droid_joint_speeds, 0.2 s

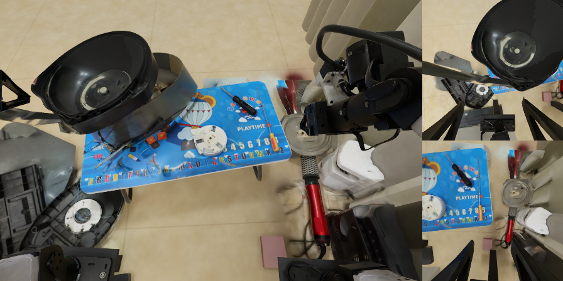R joints 8 84 73 -56 1 1, 335 -262 169, 39 6 -92, 13 -99 0, 58. L joints 13 78 99 -84 7 11, 277 354 304, 48 -1 -88, 1 -100 1, 92. Camera 60 -29 587, 47 2 -88, 4 -100 0

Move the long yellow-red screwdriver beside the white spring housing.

[0.20, 0.26, -0.11, 0.33, 0.04, 0.12, 0.47, 0.00, 0.00, 0.00, 0.00, 0.00, 0.00, 0.00]
